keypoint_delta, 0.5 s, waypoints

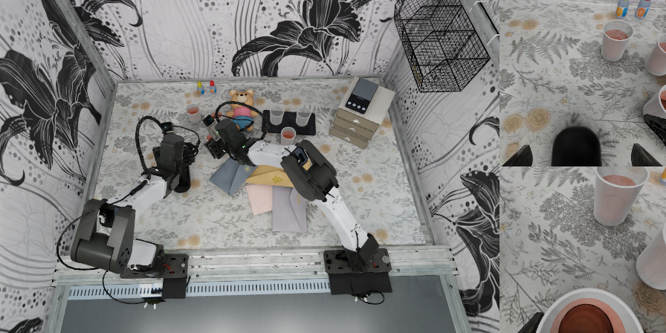R -144 962 608, -59 59 55, 68 -1 73, 58. L -252 882 528, -14 59 79, 99 0 17, 76. Camera 995, 0 89 46, 100 0 0

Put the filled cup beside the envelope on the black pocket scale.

R501499499508500511495500495 L500501500504500500495499498
